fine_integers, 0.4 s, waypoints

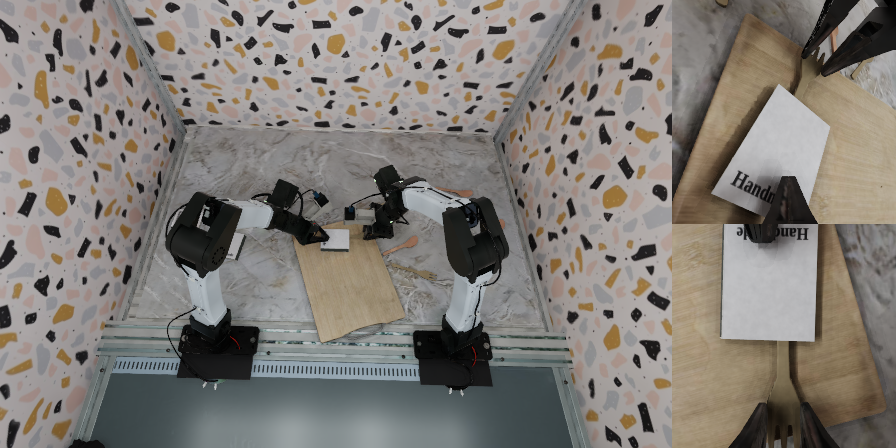R 311 -85 36, -5 42 -91, 100 4 -3, 24. L 293 39 40, -2 -79 -61, -74 -40 54, 0. Camera -190 14 960, 50 -1 -87, 2 -100 2
31098,-8528,3589,-19330,-19939,-3933,2437,29300,3853,3973,20622,-9324,4291,0

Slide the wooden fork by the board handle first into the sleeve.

31359,-7116,3592,-19451,-19957,-4037,1008,29281,3848,3976,20620,-9324,4281,26
